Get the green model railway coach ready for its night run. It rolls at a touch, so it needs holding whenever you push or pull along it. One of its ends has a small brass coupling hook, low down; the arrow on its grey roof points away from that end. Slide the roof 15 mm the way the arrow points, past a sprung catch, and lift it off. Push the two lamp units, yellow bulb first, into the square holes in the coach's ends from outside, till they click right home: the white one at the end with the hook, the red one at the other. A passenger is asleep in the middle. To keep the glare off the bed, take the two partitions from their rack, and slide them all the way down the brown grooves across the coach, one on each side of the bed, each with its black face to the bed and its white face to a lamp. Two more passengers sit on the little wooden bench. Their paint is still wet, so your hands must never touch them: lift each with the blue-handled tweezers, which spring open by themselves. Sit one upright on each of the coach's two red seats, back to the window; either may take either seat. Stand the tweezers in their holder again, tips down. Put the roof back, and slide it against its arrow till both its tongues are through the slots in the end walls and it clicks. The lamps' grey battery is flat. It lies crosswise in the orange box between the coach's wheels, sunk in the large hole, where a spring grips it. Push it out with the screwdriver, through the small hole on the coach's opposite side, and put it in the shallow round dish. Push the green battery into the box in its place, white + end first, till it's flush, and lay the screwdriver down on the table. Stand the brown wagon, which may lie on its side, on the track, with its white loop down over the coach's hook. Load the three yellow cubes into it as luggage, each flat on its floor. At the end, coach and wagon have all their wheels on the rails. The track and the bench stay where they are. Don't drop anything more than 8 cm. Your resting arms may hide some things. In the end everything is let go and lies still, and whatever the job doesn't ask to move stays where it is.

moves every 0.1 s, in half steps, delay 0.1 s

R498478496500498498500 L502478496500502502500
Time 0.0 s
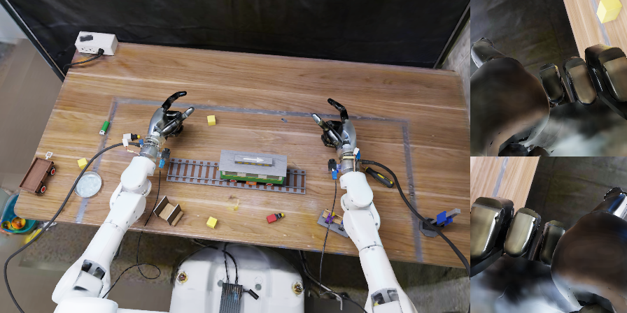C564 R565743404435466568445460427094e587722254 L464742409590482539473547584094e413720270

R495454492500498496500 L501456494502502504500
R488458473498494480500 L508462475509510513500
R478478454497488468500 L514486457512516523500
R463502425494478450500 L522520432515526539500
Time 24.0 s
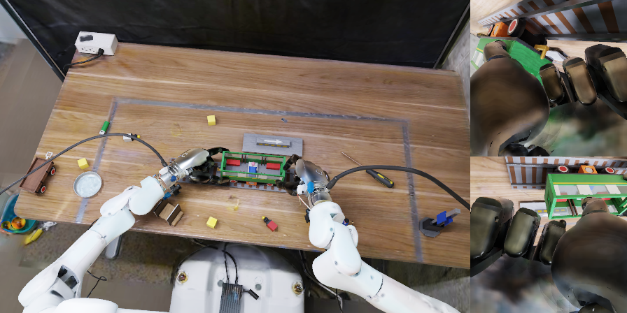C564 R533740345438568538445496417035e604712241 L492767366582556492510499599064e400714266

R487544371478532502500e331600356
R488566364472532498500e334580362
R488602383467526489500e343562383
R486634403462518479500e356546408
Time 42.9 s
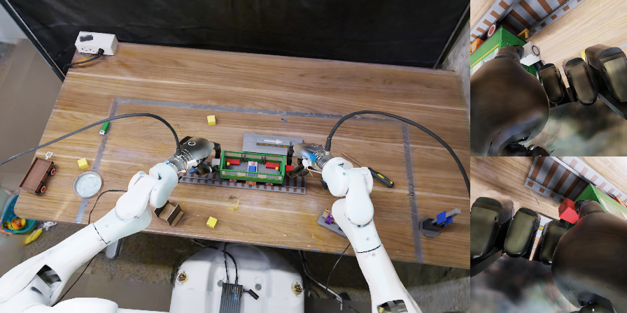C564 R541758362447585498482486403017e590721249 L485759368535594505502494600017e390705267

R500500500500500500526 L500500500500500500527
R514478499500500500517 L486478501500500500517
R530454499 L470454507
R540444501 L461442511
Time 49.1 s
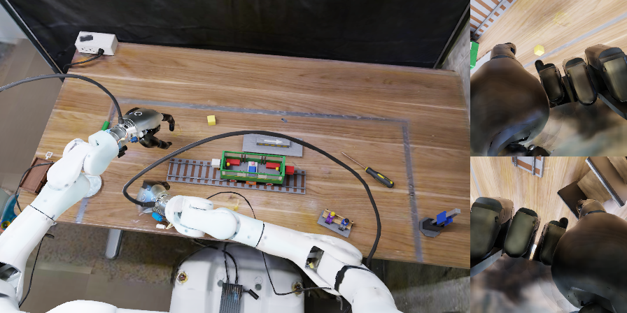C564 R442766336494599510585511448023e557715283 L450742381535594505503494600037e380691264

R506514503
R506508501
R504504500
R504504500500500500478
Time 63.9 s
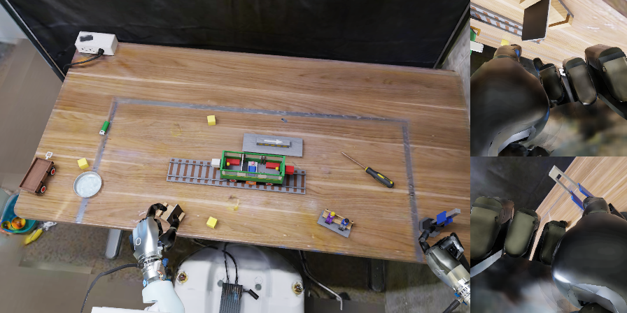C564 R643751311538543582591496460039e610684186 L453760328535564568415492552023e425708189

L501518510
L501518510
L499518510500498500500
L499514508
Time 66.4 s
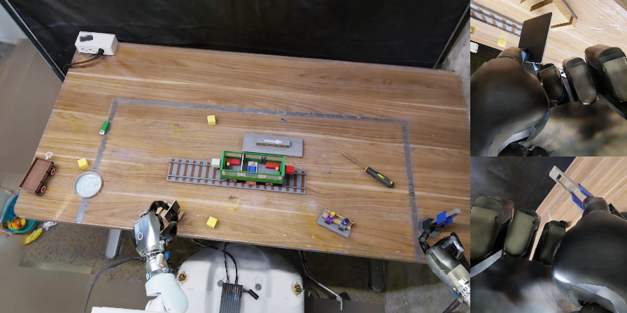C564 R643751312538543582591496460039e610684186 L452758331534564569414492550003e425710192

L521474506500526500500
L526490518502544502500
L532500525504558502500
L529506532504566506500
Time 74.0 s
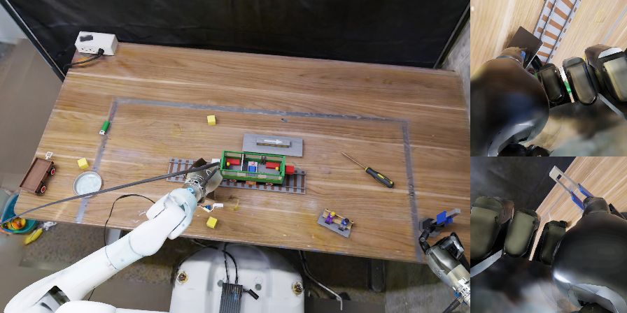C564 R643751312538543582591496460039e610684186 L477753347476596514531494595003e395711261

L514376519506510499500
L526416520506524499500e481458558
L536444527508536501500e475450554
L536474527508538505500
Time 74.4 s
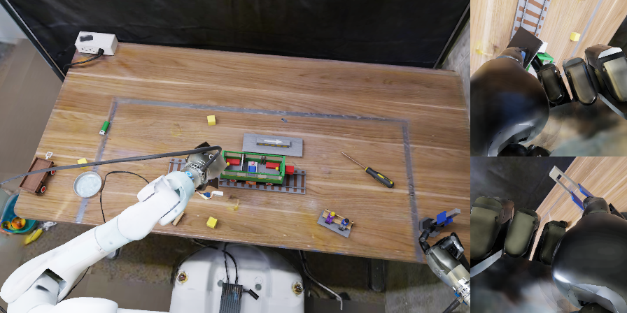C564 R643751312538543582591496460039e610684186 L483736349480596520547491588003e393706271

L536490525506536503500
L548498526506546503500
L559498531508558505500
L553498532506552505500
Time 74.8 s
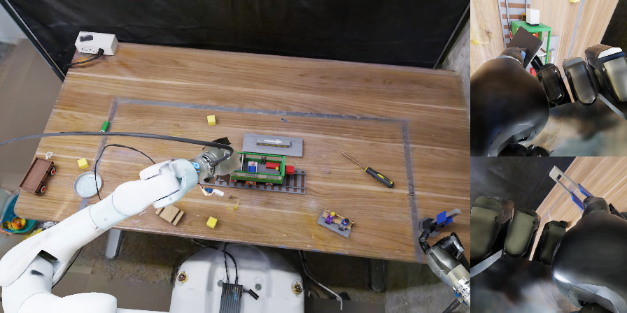C564 R643751312538543582591496460039e610684186 L494735352487594531574489566003e393700280

L541498529504540504500
L546498526506542503500
L555498527506548503500
L567498532506560505500
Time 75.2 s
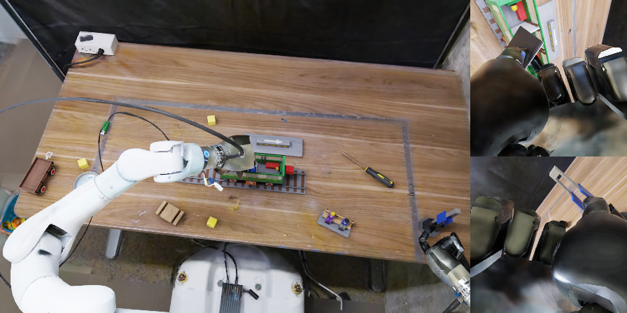C564 R643751312538543582591496460039e610684186 L505735356496593537592488538003e399695293

L575496538506568505500
L567494536506560505500
L555494531504548506500
L534510519502528504500
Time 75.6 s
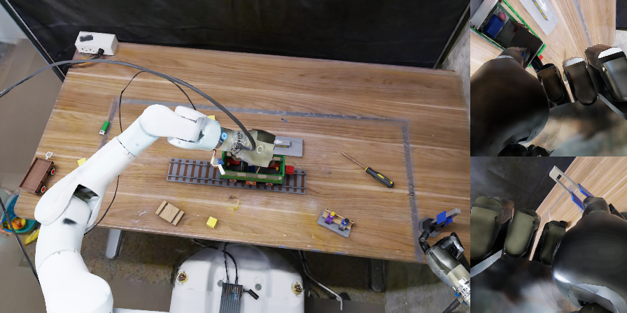C564 R643751312538543582591496460039e610684186 L518736361510591540599491495003e412689308

L519522510500514500500e516472523
L504522504e497482508
L496512502
L498502502
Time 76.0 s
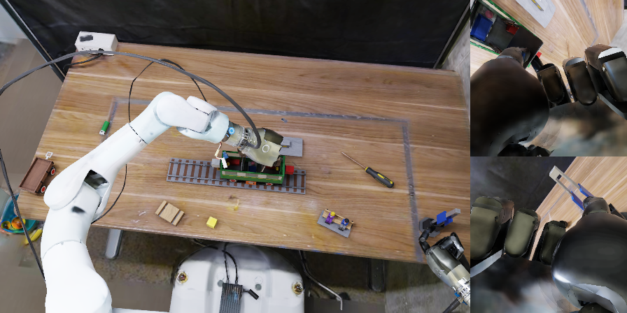C564 R643751312538543582591496460039e610684186 L520738362513591540599491489003e416685312

hold
hold
L498502504500498496500
L498504504499498490500
L498508502497498488500
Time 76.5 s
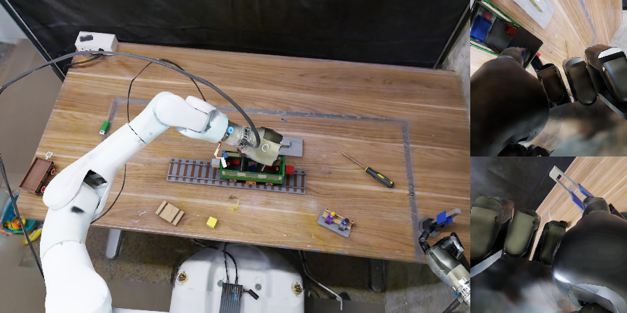C564 R643751312538543582591496460039e610684186 L520738363515590540599488490003e415685312

L500508500495500486500
L500504502497500492500e486496495
L496504502e490494499
L498506498
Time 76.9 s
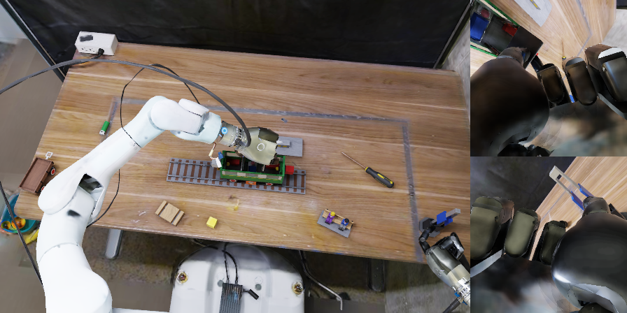C564 R643751312538543582591496460039e610684186 L520739363520590538598483490003e413686310

L502508496
L499512494
L499516492498500498500
L500514498492500499500
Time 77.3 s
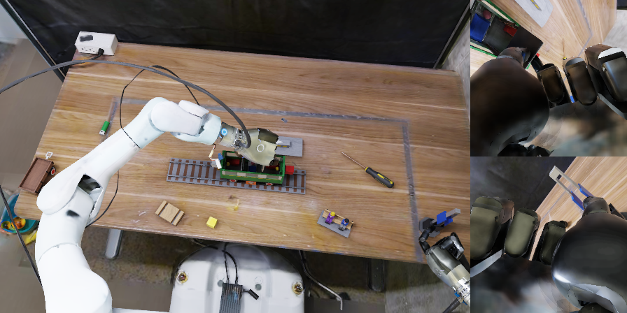C564 R643751312538543582591496460039e610684186 L520741363520590538598482490003e414685310

L500510504488500501500
L501508508488500501500
L503504508488500501500
L503506508488500501500e520472522
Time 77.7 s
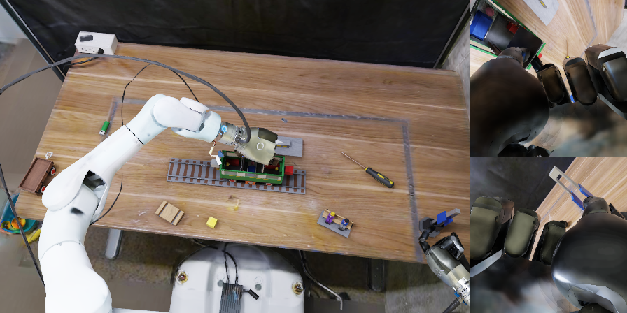C564 R643751312538543582591496460039e610684186 L520743364519593531598482492003e416684312

L503504510488500501500e520468522
L499504508492500503500
L498502504
hold
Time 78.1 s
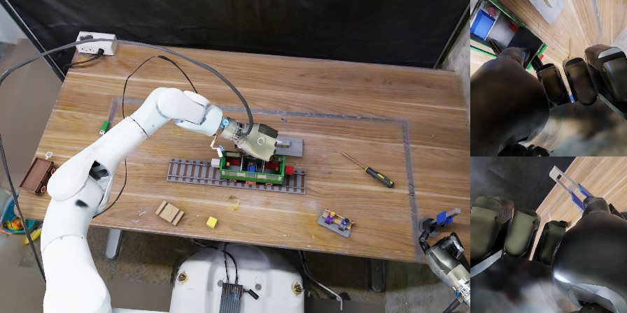C564 R643751312538543582591496460039e610684186 L520744365519595525598483493003e419681315

hold
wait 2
L500512500
L498526500500500496500
L498538500
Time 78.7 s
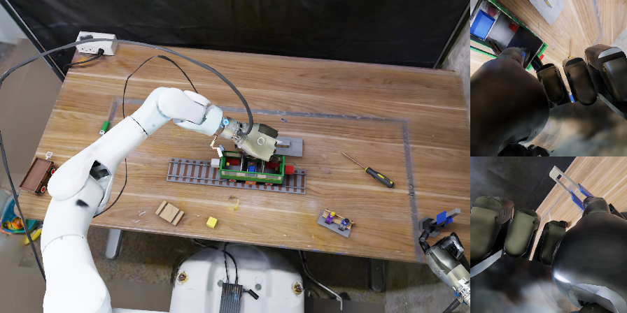C564 R643751312538543582591496460039e610684186 L521745365520595525598481492003e419681315

L498544496
L498538498
L500526498
L500522498
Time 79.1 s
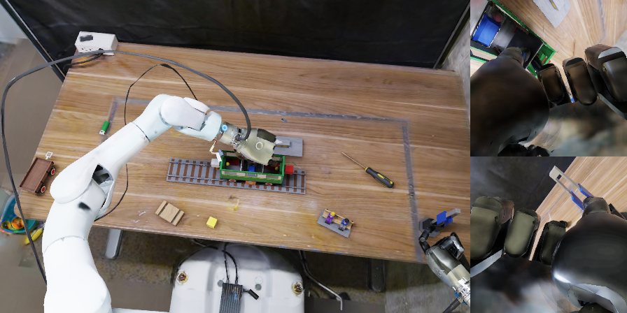C564 R643751312538543582591496460039e610684186 L520751365520595525598481493003e420683314

L500520498
L500520498e502498502
L500520498e502498502
L496518500
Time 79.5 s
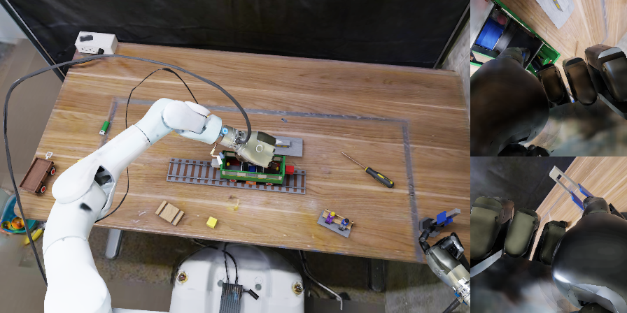C564 R643751312538543582591496460039e610684186 L521755364520595525598481493003e420684314

L496516500
L498510500
L502504498
hold
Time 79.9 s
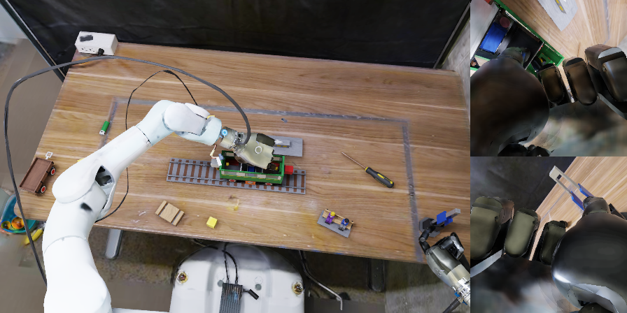C564 R643751312538543582591496460039e610684186 L520756365520595525598481493003e420684314

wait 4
L500502500500500500522
L500502500500500500522
L500500500500500500514
hold
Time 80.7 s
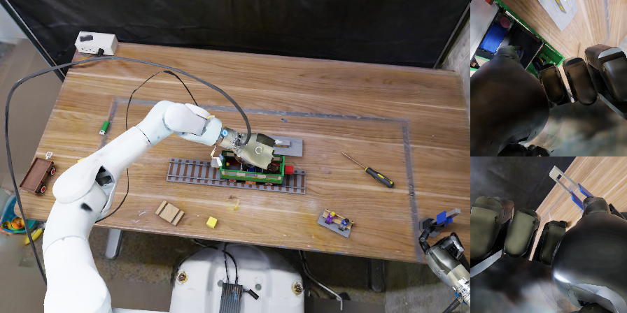C564 R643751312538543582591496460039e610684187 L520757365520595525598481493019e420684314

hold
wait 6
R507508515 L500474500
R515516531 L500448500
R522522544502500500500 L498442504
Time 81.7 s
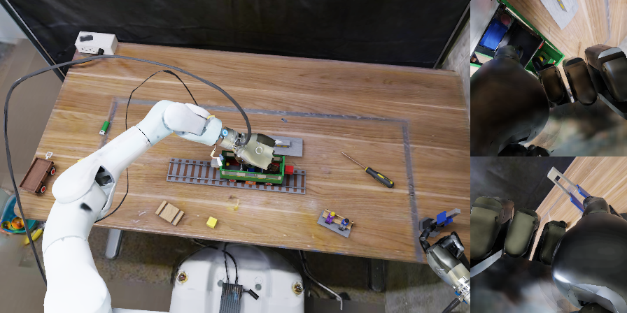C564 R645753314538543582591496459039e611685190 L520753364520595524598481493019e419683314

R522524550e527512560 L497450508
R520520548502500500489e529504558 L473470510502492502500
R516520541500500498489 L453482516502482502500
R508512521500500500495 L439494517502478500500
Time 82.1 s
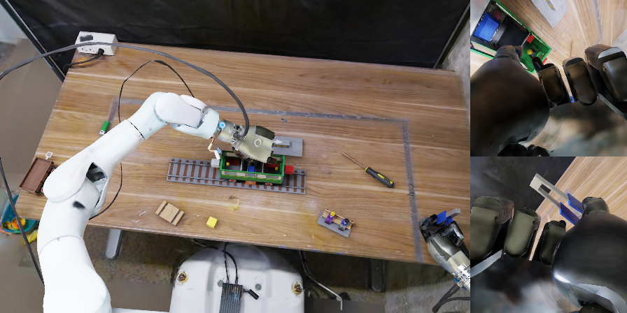C564 R649757322539542582591496459030e615687198 L516745366518595526598482499019e414681313

R503504510 L441498511500478500500
Re511486511 L441498511500478500500
Re513480511 L441498515500478500500
R498506496 L437498513500476500500
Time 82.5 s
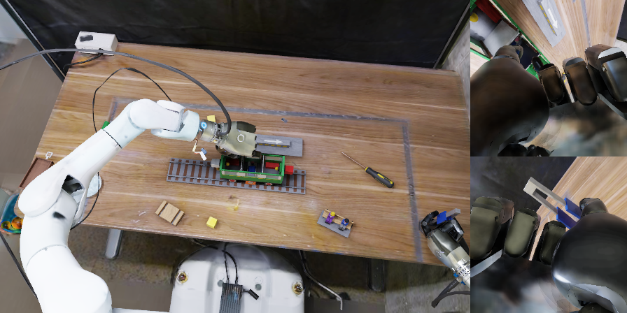C564 R650756324539541583591497458030e616688201 L504745369514595529597481514019e403682306

R497508494 L435498514500474500500
R500502496 L435498514500474500500
L435500514500476500500
Re511482509 L435500514500476500500
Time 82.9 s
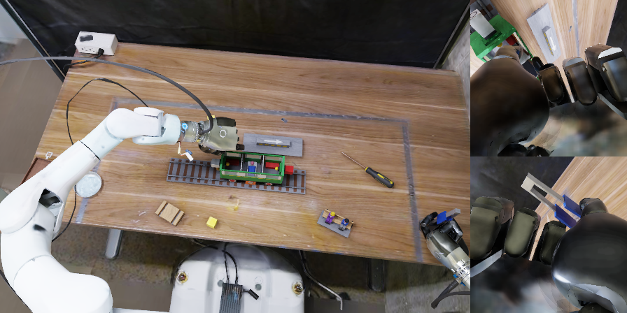C564 R649758323539542582591497459030e617686202 L491744373509595531593481532019e394682298

Re513482511 L435498514500474500500
R498504500 L435498514500474500500
L433498514500476502500
L435500512500476502500
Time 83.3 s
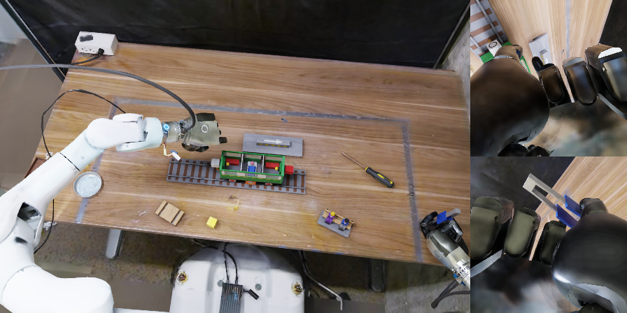C564 R649757324538542582591497459030e618684202 L478743376503595532586481548019e386679290

L439498511500476500500
L464502505500486500500
Re509486509 L468502505500490502500
Re511484511 L468500505500488500500
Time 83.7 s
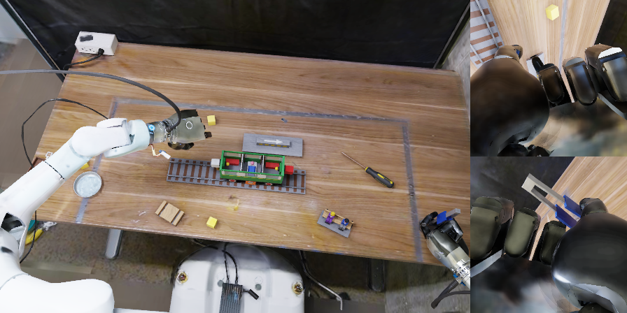C564 R650757324539541582591497458030e618684203 L470743378499595532580481558019e382677285

R498504498 L463498509500486500500
L478500504500492500500
L482500502500492500500
L482500502500492500500
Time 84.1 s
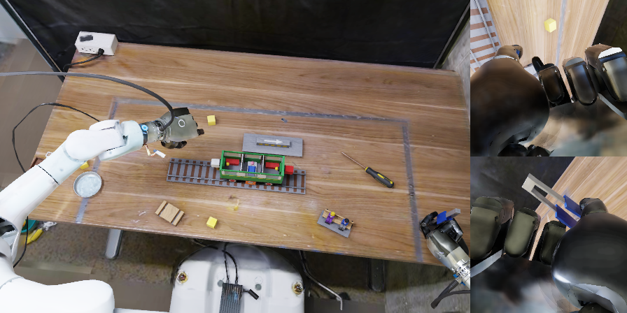C564 R649757324539542582591496459030e619683204 L464742379497595532575481564019e380676282

L480500502500494502500e497508488
L484500501498494500500e499512490
Re507488509 L486500503500494500500
Re507488509 L484500503500494500500
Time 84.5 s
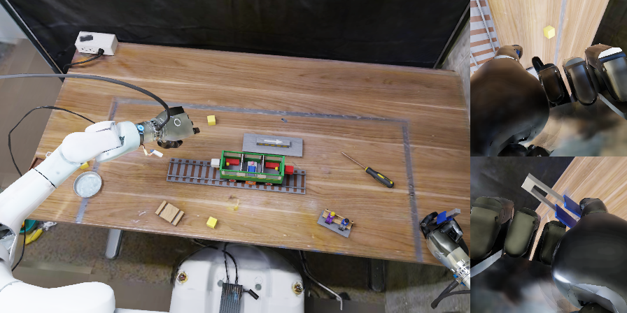C564 R650757324539541582591497458030e619682204 L461742380495595532572481567019e379676280

R498504498 L484500503500494500500
L490500501
L496500500
hold
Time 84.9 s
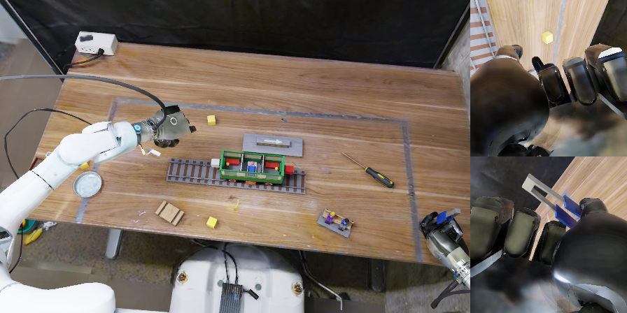C564 R649758324539542582591496459030e620681205 L459742381495595532570481569019e379676279

hold
hold
hold
R500498500500500500490
R500498500500500500490
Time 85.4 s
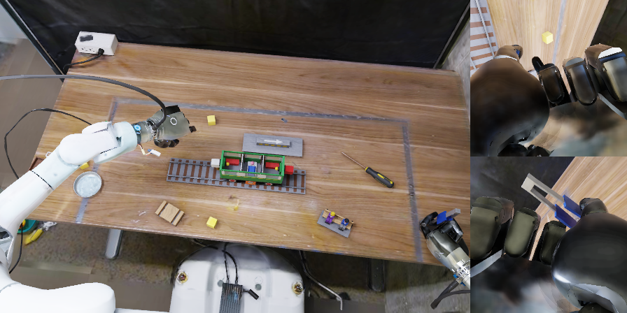C564 R649758323539542582591497459025e620681205 L459742381494595531570481569019e379676279

hold
hold
hold
hold
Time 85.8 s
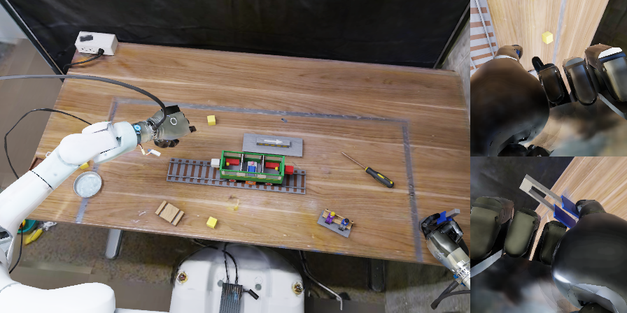C564 R649757323539542582591497459020e620681205 L459742381494595531570481569019e379676279

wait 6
R500500500500500500494
R500500500500500500494
hold
hold
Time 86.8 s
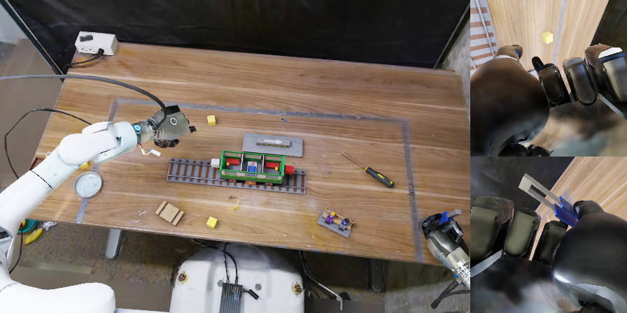C564 R649757323539542582591497459014e620681205 L459742381494595531570481569019e379676279

hold
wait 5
R500500500500500500508
R500500500500500500508
hold
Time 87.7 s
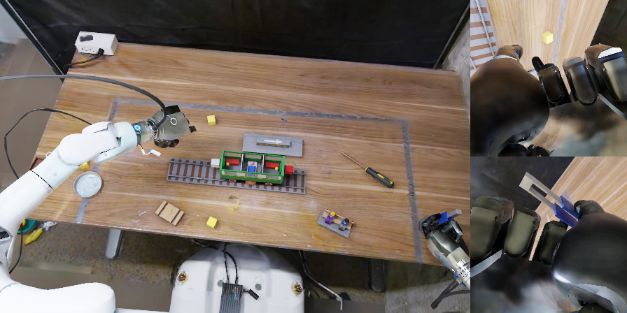C564 R649757323539542582591497459018e620681205 L459742381494595531570481569019e379676279

hold
hold
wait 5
R500474500
R500448500
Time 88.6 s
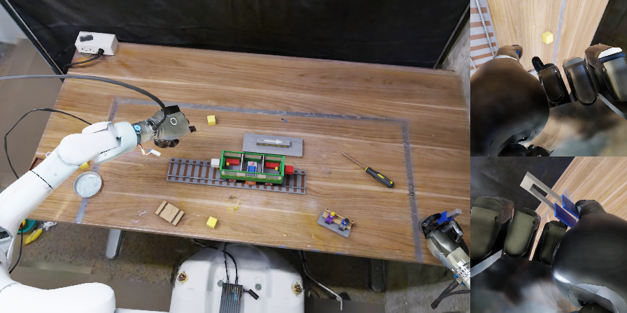C564 R649756324539542582591497459018e620679204 L459742381494595531570481569019e379676279

R500426500
R500420496
R499438494500500498495
R499458490500502498495
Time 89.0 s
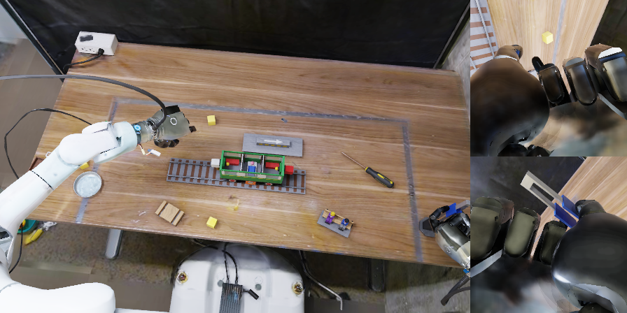C564 R649741325539541583591497459018e621671199 L459742381494595531570481569019e379676279

R477482486504504498500
R454490484508504495500
R415498473513506493500
R391498467517508490500
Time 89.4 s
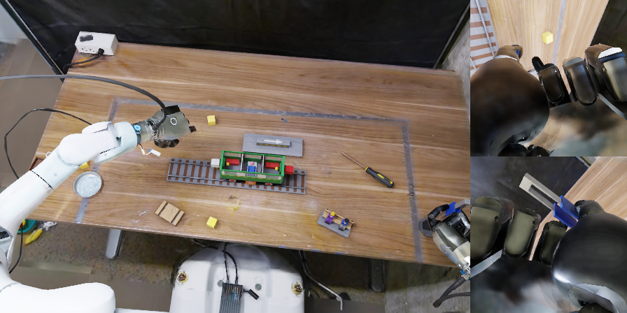C564 R641737323544534583589495455016e619668192 L459742381494595531570481569019e379676279

R370502461517510492500
R366500461519512492500
R364500461514512497500
R366502463508512501500
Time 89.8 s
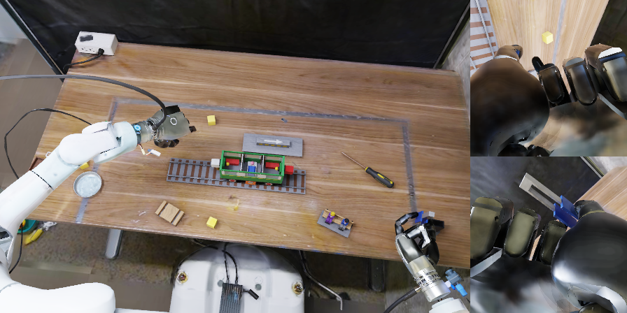C564 R616737316552520583585494448016e612670183 L459742381494595531570481569019e379676279

R367500467502512504500
R367504467497512506500
R365502467489512511500e489496487
R365504465483514515500e502496502
